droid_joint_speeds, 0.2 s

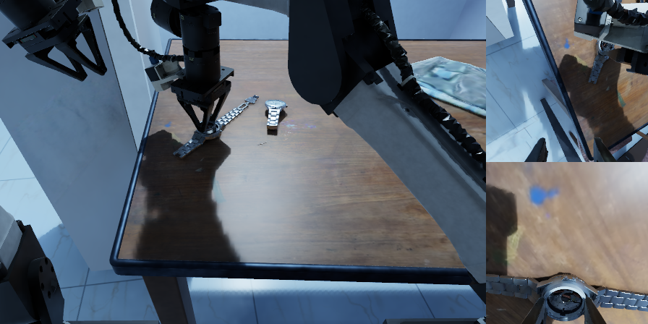R joints 40 154 148 -84 -1 -22, 387 97 27, -2 1 -100, 88 -47 -2, 33. L joints 17 103 89 -76 26 32, 339 256 151, 13 -41 -90, -28 -89 37, 39. Camera -107 37 377, 74 -1 -67, -1 -100 1

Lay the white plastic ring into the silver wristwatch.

[0.00, 0.03, 0.08, -0.08, 0.00, 0.00, 0.76, 0.00, 0.00, 0.00, 0.00, 0.00, 0.00, 0.58]
